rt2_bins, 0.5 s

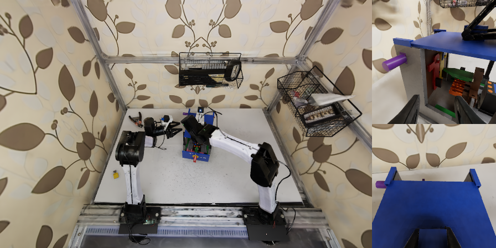R 429 2 209, 85 -14 -51, -16 -99 0, 26. L 456 123 144, 30 -95 -4, -95 -30 -1, 45. Camera -127 70 889, 63 1 -78, 1 -100 -1

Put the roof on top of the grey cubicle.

0 138 126 128 128 128 128 254 128 128 128 128 128 128 132
